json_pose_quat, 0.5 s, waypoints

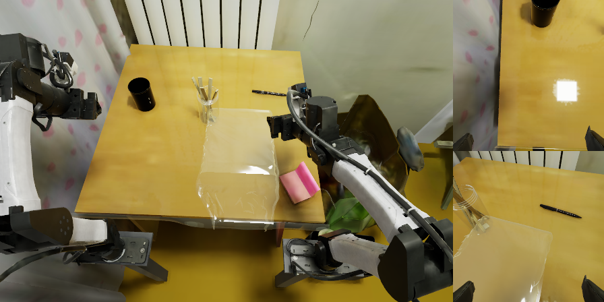R 355 -178 212, 80 33 -50, 34 -94 -7, 92. L 275 360 309, 49 2 -87, 2 -100 -1, 92. Camera -147 -31 841, 51 2 -86, 5 -100 0
{"right": {"position": [0.355, -0.178, 0.212], "rotation": [0.116, -0.857, -0.132, -0.484], "gripper": 0.092}, "left": {"position": [0.275, 0.360, 0.309], "rotation": [0.009, -0.967, -0.010, -0.255], "gripper": 0.092}}

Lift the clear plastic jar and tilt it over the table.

{"right": {"position": [0.416, -0.034, 0.120], "rotation": [0.193, -0.728, -0.217, -0.621]}}
